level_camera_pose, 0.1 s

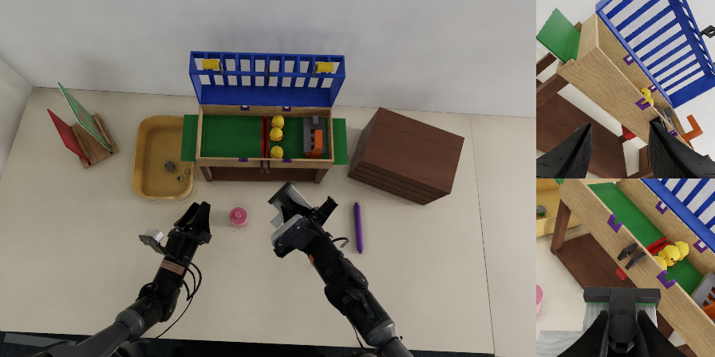R 73 766 158, -40 51 76, 67 -40 62, 18. L -125 797 160, 34 10 93, 59 -79 -13, 37. Camera 1002, 3 96 28, 100 -3 0
R518691290460551576567460562018 L469699290534510593559421487037

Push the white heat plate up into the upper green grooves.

R509678289456544579570462560000 L463695292531509595551414491038
